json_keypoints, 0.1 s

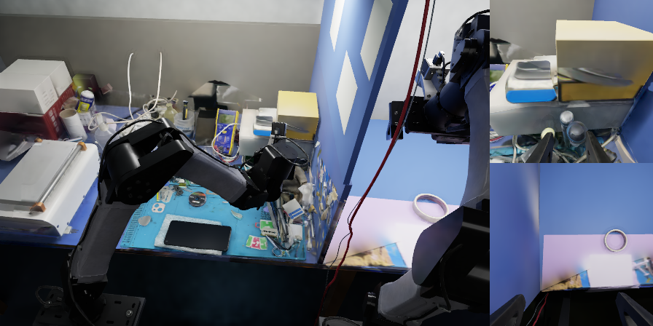R 276 -333 316, 49 1 -87, -1 -100 -1, 92. L 419 -80 130, 97 -10 -21, -10 -100 1, 33. Camera -245 -62 709, 72 8 -69, 11 -99 0
{"right": {"points": [216.8, -333.6, 420.8, 275.9, -276.8, 316.8, 275.3, -388.8, 315.5]}, "left": {"points": [302.0, -68.2, 155.5, 416.2, -106.3, 130.9, 421.3, -53.3, 130.1]}}

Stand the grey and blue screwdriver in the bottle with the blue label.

{"right": {"points": [216.8, -333.6, 420.9, 275.9, -276.7, 316.9, 275.2, -388.7, 315.6]}, "left": {"points": [311.9, -71.8, 151.5, 424.0, -115.4, 125.9, 431.6, -62.4, 125.1]}}
